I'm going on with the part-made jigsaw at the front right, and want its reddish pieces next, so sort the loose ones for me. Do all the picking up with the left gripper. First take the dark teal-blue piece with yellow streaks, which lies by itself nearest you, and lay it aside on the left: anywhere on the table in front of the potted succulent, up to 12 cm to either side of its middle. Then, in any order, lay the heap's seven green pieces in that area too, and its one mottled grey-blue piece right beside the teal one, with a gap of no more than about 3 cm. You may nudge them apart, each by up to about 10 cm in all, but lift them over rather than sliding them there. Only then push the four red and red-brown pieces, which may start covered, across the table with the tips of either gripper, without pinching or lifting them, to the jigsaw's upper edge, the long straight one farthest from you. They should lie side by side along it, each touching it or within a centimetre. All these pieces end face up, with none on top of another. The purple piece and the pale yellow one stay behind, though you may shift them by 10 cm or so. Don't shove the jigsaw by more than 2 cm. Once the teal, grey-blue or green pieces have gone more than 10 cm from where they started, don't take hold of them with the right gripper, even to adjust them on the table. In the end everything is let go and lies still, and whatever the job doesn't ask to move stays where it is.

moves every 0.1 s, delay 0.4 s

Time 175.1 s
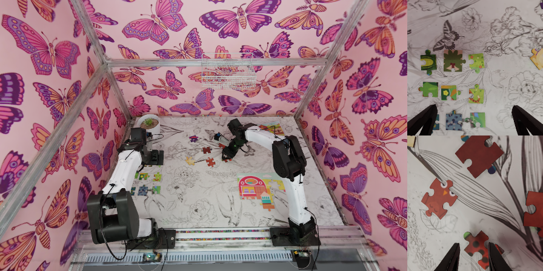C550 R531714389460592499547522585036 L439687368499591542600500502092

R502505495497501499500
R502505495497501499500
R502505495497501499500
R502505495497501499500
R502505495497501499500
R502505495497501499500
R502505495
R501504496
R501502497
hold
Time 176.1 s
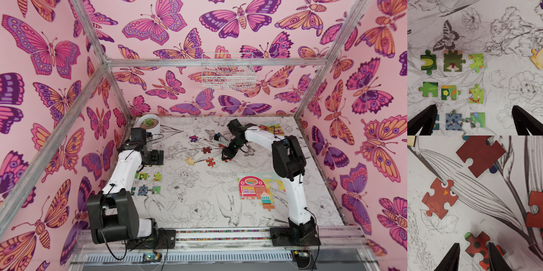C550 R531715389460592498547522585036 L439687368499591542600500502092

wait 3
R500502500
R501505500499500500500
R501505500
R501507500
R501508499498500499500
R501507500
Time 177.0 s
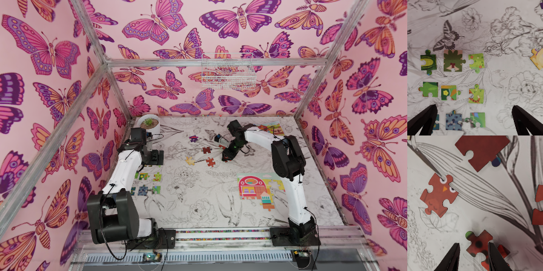C550 R531716387461592496548524584036 L439687368499591542600500502092

R501506501
R501506502
R500506502
R500506502
R500506502
R500505502
R500505502
R500505502
R500505502
R500506502
R501505501
R502505500
R502505500
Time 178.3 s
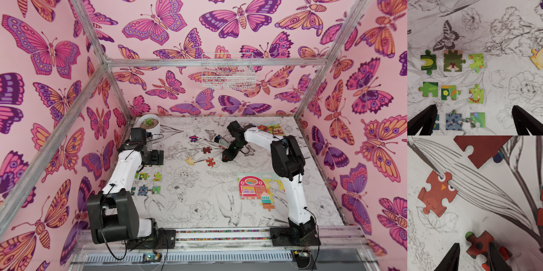C550 R531718387462592495548525584036 L439687368499591542600500502092

R504504499
R507503499501500500500
R512503498
R517504495500501500500
R524504496500503499500
R530503495499505497500
R538503495499509495500
R543503496499511494500
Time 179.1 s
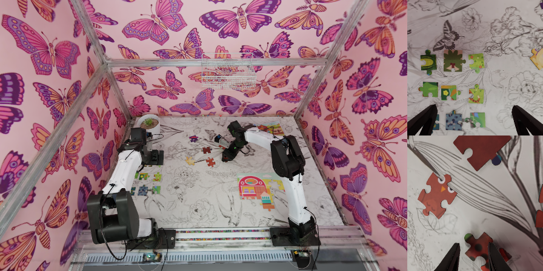C550 R531718387459591495548526584036 L439687368499591542600500502092

R548502498499513493500
R550502500499515493500
R553502500500515493500
R554502499500515493500
R553502498500514493500
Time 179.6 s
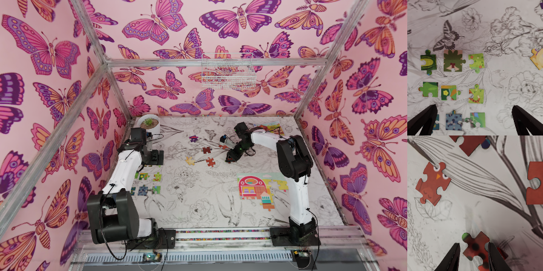C550 R538718386455589498552528581036 L439687368499591542600500502092

R552502498500514493500
R551502496500515492500
R552502494500516492500
R551502492500516492500
R551502491500517493500
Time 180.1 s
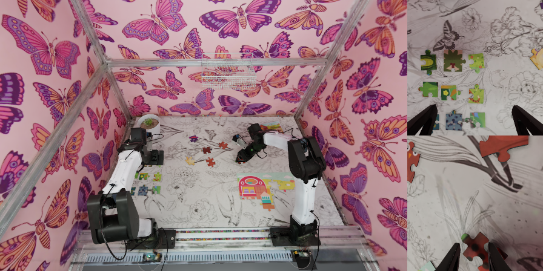C550 R553717386454589503564530571035 L439687368499591542600500502092

R548502491500518493500
R544502490500518493500
R533502492500514493500
R529501491500512493500
R527501491499510493500
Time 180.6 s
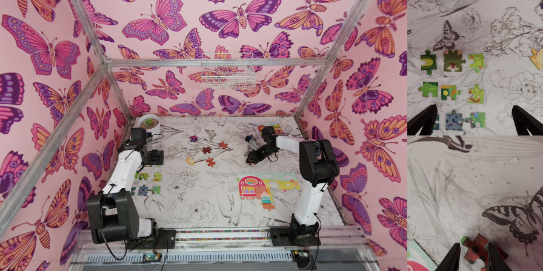C550 R567718384456589510575531558035 L439687368499591542600500502092

R528501489499509493500
R526501489499508493500
R523501489499507493500
R522501489499507494500
R521501488499507494500
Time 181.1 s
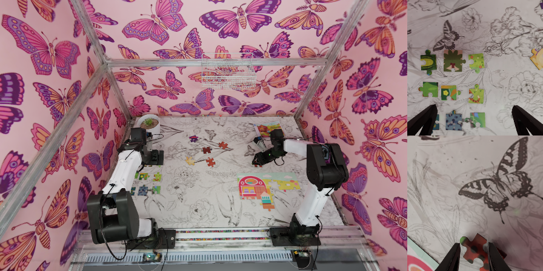C550 R575718382458589516583530548035 L439687368499591542600500502092

R521501487499507494500
R519501488498506494500
R516501490498505494500
R514501492498504495500
R514501492498503495500
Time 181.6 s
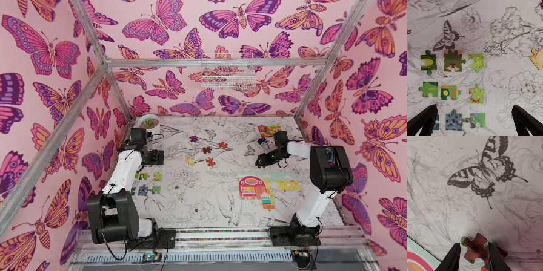C550 R579718380460590519585529543035 L439687368499591542600500502092

R514501492498503495500
R514501492498503495500
R513501492498503494500
R513501492499503494500
R512501492499503495500
R510501493499502495500
R509501494498502496500
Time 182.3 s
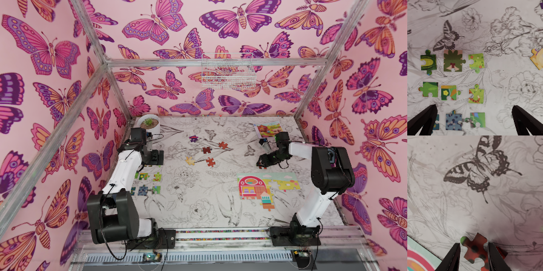C550 R581718380460590520586529541035 L439687368499591542600500502092

R508501495498502496500
R508501495498502496500
R508501495498502496500
R508501495499502496500
R508501495498502496500
R508501495499502496500
R507501495499502497500
R507501495499502497500
R507501495499501497500
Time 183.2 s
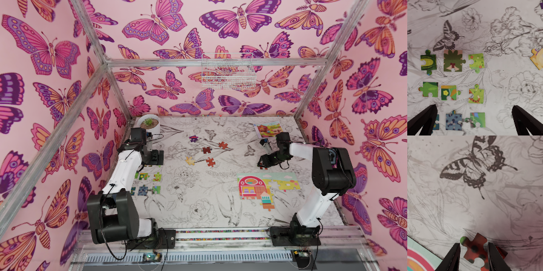C550 R582718379462590520587528540035 L439687368499591542600500502092

R507501495499501497500
R507501495499501497500
R507501495499501497500
R507501495499501497500
R505501496499501497500
R504501496
R504501496
R504501497
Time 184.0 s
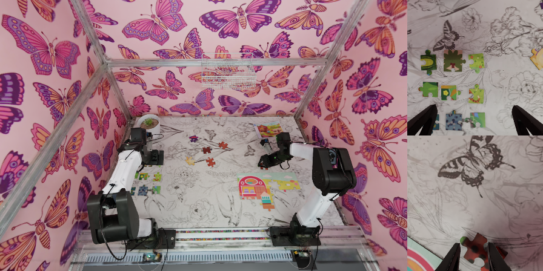C550 R583718379463591520588527540035 L439687368499591542600500502092

R504501497
R503501497
R503501497
R503501497
R503501497
R503501497
R503501497
R502500497
R501500497
R500500498
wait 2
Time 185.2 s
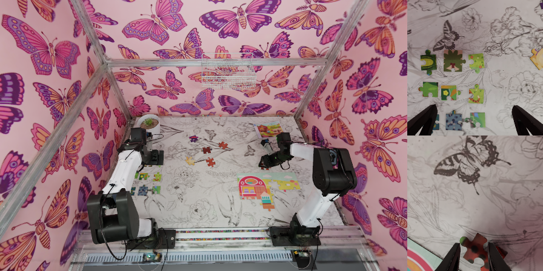C550 R584718378465592520589525539035 L439687368499591542600500502092

hold
R502501497
R504502495
R505503494
R506503494
R506503494
R507502493
R505503494
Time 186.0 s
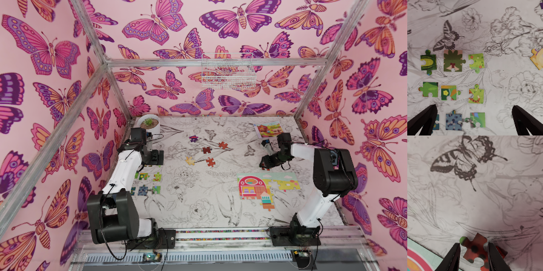C550 R585718378466592520589524538035 L439687368499591542600500502092

R503502496
R500502497
R500502498
R500502498
R500502498
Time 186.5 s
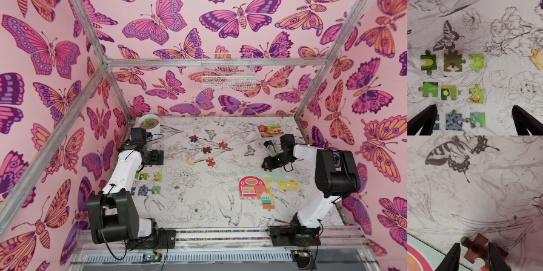C550 R587718376466592521589525537035 L439687368499591542600500502092

R500502498
R500502498
R500502498
R500502498
R500502498
R500502498
R500502498
R500502498
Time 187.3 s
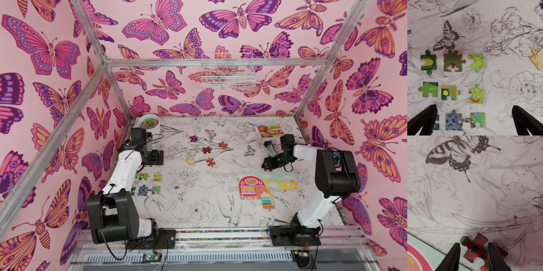C550 R587718376466592521589524539035 L439687368499591542600500502092

R500502498
R500492506504500500500
R500481514508500500500
R501471521513500500500
R500461530518500500500
R498451533522499500500
R496446534524498501500
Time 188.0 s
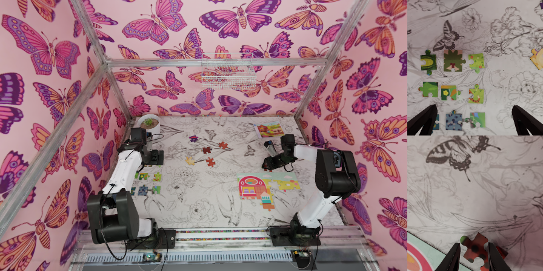C550 R587718376465592520589525539035 L439687368499591542600500502092

R485450537522491500500
R475457540521484499500
R465465543519478497500
R457472542517474497500
R455480538514472496500
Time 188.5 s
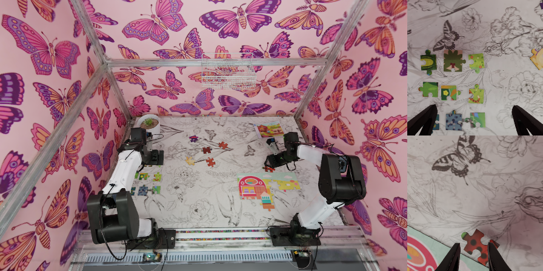C550 R589711377469591527590519539035 L439687368499591542600500502092

R455483535513472496500
R453481533514472497500
R451480531515471498500
R450480529515471498500
R448481527515471498500
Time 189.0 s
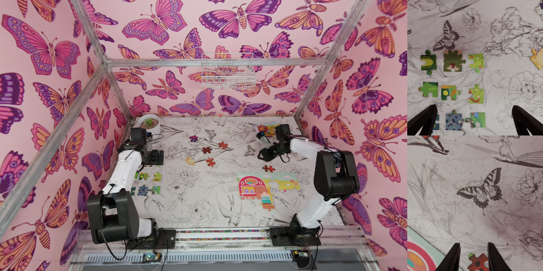C550 R578706386466590528577510563035 L439687368499591542600500502092

R447482525515471499500
R445482523514471499500
R444482520514472500500
R443482518514472500500
R443482514515472501500
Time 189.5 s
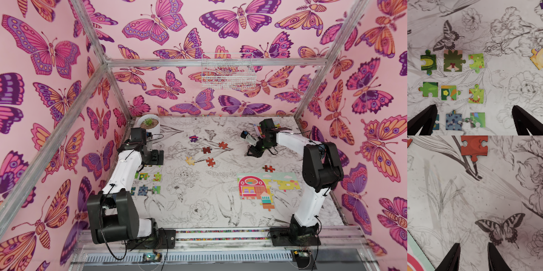C550 R563706391464591521552501586035 L439687368499591542600500502092

R442483513515472501500
R441483511514471502500
R440483510514471502500
R440482506514472503500
R440481502514473504500
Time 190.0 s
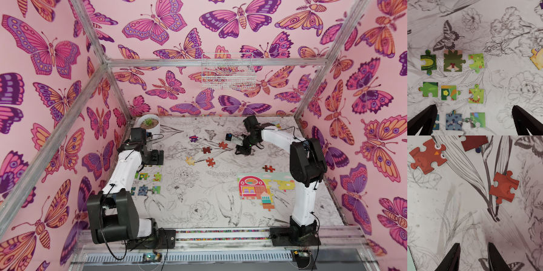C550 R546706393462591516520491598035 L439687368499591542600500502092

R451482503512479505500
R451481502512479505500
R449482501512478506500
R453481502511481506500
R448482497511479506500
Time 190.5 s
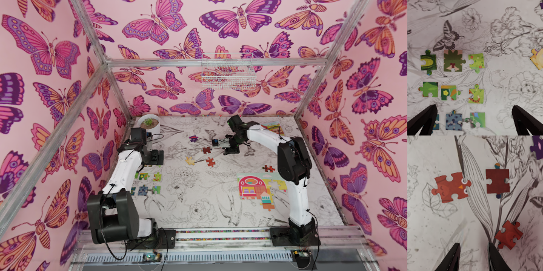C550 R528706392461591511486483598035 L439687368499591542600500502092

R446482494511478507500
R452483496510481507500
R457492495507483506500
R464500496505486506500
R467502498504488506500
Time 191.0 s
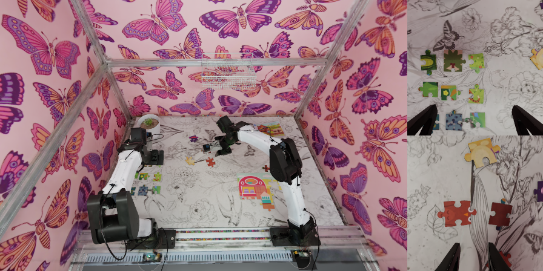C550 R516705389460591508464477590035 L439687368499591542600500502092

R471503498502491506500
R471499500502493507500
R473495501502494508500
R474491502503495508500
R475487503503495509500
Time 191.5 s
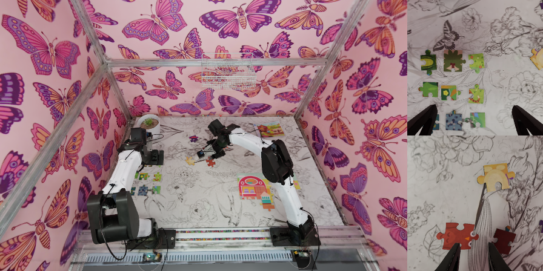C550 R508710385461592503449476583035 L439687368499591542600500502092

R474484504504496509500
R477485505504497509500
R480488505504498508500
R483490506504498507500
R485491506504498506500
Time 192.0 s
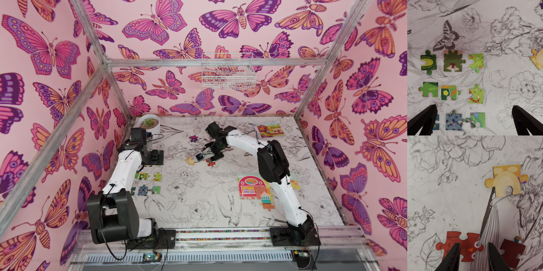C550 R507714384463593500446479582035 L439687368499591542600500502092

R488493507504499505500
R488493507504499505500
R487492506504499505500
R485491506504498506500
R484490506503498507500
R484490506503498507500
R483490506503498507500
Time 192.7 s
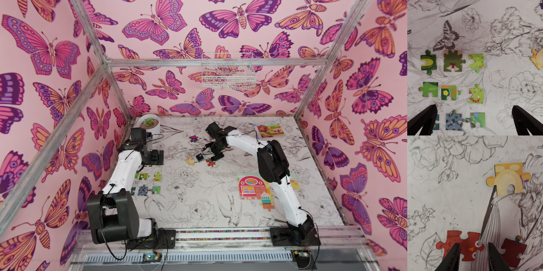C550 R508715384464593501446479582035 L439687368499591542600500502092

R482490506504498507500
R482490506504498507500
R482489506504498507500
R484490506503499507500
R484490506503499507500
R483490506503499507500
R483490506503498507500
R483490506503498507500
R483490506503498507500
R482489506504498507500
R482489506504498507500
R482489506504498507500
R483489507504499507500
R483489507503499507500
R484490507503499507500
R484490506503499507500
R484490506503499507500
R484490506503499507500
R485490506503499507500
R485490506503499507500
R486490505502499506500
R487491504502499506500
R487491503502499506500
R487491503502499506500
R488492503501499505500
